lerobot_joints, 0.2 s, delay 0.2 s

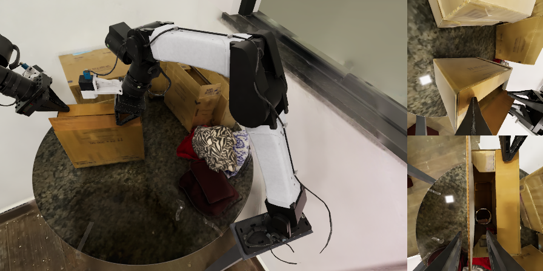R joints 34 127 111 -59 -20 -48, 375 17 231, 1 43 -90, 100 -8 -3, 43. L joints -5 129 105 -58 40 -14, 451 160 211, 5 -64 -76, 8 -76 64, 0. Camera -65 -1 673, 56 -33 -76, -32 -93 16
{"right_j1.pos": 34.2, "right_j2.pos": 127.1, "right_j3.pos": 111.3, "right_j4.pos": -58.8, "right_j5.pos": -20.0, "right_j6.pos": -48.2, "right_grip.pos": 46, "left_j1.pos": -5.4, "left_j2.pos": 128.9, "left_j3.pos": 105.0, "left_j4.pos": -58.0, "left_j5.pos": 39.6, "left_j6.pos": -14.0, "left_grip.pos": 0}

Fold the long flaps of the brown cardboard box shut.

{"right_j1.pos": 32.0, "right_j2.pos": 132.6, "right_j3.pos": 121.5, "right_j4.pos": -61.0, "right_j5.pos": -20.8, "right_j6.pos": -50.0, "right_grip.pos": 46, "left_j1.pos": -5.4, "left_j2.pos": 128.9, "left_j3.pos": 105.0, "left_j4.pos": -58.1, "left_j5.pos": 39.6, "left_j6.pos": -14.0, "left_grip.pos": 0}
